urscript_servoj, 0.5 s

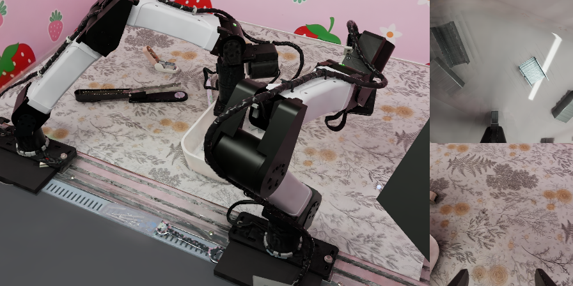R joints -13 56 37 -25 -21 -18, 294 -313 170, 74 19 -64, 24 -97 -1, 58. L joints -57 136 111 -63 0 19, 254 -80 26, 1 -3 -100, -97 -25 0, 5. Camera -535 -444 795, 65 34 -69, 45 -89 -2
servoj([-0.2267, 0.9700, 0.6414, -0.4334, -0.3627, -0.3198]) # right
rq_move(101) # right
servoj([-0.9970, 2.3679, 1.9316, -1.1048, 0.0083, 0.3398]) # left
rq_move(242) # left

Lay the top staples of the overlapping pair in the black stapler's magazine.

servoj([-0.9987, 2.3109, 1.9077, -1.0785, 0.0025, 0.2991]) # left
rq_move(204) # left
